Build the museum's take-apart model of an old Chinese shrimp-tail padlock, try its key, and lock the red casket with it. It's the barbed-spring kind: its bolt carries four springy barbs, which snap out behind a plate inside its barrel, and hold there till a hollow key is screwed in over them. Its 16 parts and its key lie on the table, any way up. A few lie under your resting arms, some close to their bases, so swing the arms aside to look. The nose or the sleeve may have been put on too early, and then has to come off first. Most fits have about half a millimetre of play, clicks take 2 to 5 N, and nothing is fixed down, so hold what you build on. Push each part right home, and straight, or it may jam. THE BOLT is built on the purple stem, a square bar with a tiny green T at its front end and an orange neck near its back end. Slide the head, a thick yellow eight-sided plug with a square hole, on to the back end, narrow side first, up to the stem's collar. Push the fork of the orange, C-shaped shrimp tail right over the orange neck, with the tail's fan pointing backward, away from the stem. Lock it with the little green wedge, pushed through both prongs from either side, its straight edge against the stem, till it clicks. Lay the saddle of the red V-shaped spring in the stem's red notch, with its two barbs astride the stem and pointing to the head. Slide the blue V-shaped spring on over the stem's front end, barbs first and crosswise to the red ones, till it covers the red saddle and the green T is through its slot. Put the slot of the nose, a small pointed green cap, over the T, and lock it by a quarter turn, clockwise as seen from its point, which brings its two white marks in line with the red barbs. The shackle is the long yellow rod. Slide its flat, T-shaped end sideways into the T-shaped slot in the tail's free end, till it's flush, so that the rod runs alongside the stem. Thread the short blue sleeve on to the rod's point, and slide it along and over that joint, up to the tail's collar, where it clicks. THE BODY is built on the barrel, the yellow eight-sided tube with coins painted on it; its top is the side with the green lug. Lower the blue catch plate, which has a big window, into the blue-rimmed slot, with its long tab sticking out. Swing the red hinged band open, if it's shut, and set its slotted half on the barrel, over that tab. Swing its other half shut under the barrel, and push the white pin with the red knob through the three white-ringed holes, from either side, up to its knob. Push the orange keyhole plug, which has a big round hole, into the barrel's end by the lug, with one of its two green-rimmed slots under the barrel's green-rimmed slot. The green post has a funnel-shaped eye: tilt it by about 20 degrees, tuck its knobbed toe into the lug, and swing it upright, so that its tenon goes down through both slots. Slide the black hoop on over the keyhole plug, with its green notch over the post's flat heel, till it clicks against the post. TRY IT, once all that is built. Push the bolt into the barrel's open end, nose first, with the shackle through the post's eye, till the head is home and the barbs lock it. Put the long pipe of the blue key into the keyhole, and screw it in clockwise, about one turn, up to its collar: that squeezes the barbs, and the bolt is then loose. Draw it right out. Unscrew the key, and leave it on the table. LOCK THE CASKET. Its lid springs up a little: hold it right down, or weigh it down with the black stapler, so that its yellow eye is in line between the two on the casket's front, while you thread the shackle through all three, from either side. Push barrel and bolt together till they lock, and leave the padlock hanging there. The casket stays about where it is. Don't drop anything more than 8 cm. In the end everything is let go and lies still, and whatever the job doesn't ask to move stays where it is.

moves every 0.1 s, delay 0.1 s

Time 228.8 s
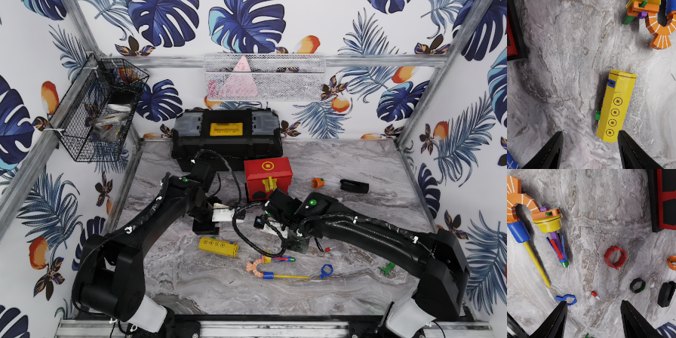C551 R528689342501595531525470592053 L469698353526596511493513401055

R519485502501506500500 L502537473490513499500
R513492500500504499500 L504519483493507498500
R508497499500503499500 L505503491496505497500
R506499499 L505500491496503497500
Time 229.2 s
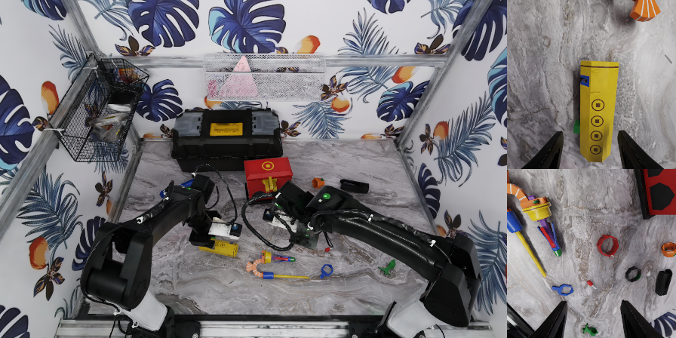C551 R533684343502595532529469590053 L467710349525597502481507402055

R505499499 L504500489495503497500
R505499500 L504500488495502497500
R505499500 L503501489495502498500
R504499500 L501501490495501499500
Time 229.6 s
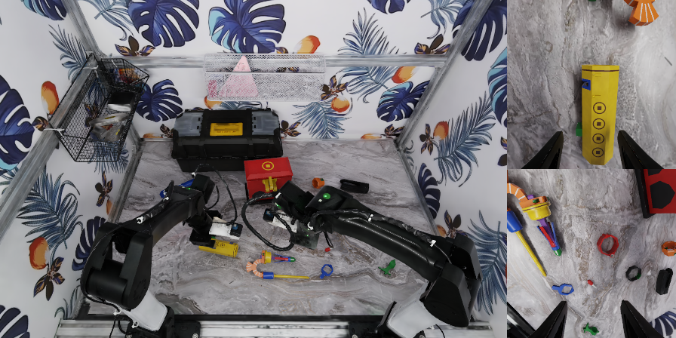C551 R533684343503595532530469590053 L468709349527596502480507402055

R503499500 L500501491496501500500
L499501494
L499501497
hold
